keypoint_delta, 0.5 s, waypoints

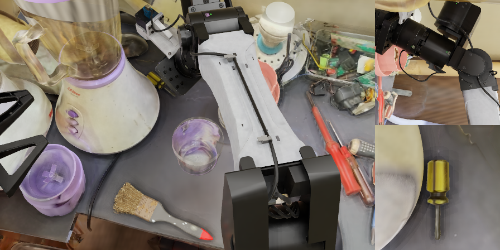R -24 564 396, -32 88 36, 67 -5 74, 26. L -182 368 187, 71 18 68, 18 -98 8, 94. Camera 666, 0 89 45, 100 0 0

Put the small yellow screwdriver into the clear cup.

R491591523505506481500513473 L500500500501495500499504500
